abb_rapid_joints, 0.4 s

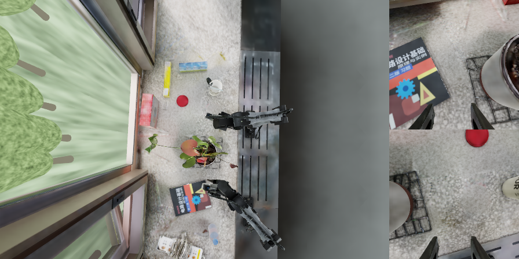R joints 10 73 78 -75 12 22, 266 -299 236, 37 -14 -92, -26 -96 4, 39. L joints -46 80 68 -40 -24 -27, 303 92 211, 68 -13 -73, -19 -98 0, 44. Camera 397 -149 1437, 0 -7 -100, -100 -4 0
T_ROB_R: MoveAbsJ [9.8,73.1,77.9,-74.8,11.8,22.3], vmax, fine, tool0;
T_ROB_R: g_MoveTo 38.7;
T_ROB_L: MoveAbsJ [-46.0,80.3,67.9,-39.9,-23.6,-27.0], vmax, fine, tool0;
T_ROB_L: g_MoveTo 43.7;

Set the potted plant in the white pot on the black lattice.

T_ROB_R: MoveAbsJ [10.4,72.4,78.3,-73.5,7.2,22.2], vmax, fine, tool0;
T_ROB_R: g_MoveTo 38.8;
T_ROB_L: MoveAbsJ [-45.8,79.2,68.6,-33.8,-22.7,-26.7], vmax, fine, tool0;
T_ROB_L: g_MoveTo 44.4;
